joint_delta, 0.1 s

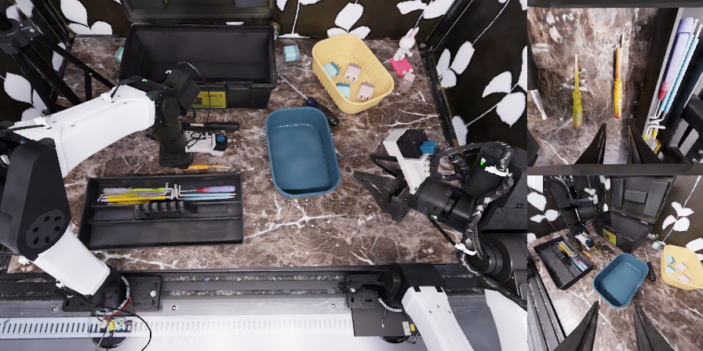R joints -1 33 43 -45 -39 -26, 198 -200 244, 63 62 -46, 71 -70 2, 44. L joints -23 104 73 -57 -1 62, 304 174 52, 0 0 -100, -100 -8 0, 30. Camera 0 0 700, 38 -3 -93, -1 -100 3

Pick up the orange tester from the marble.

R500500500500500500501 L500501497502499501501
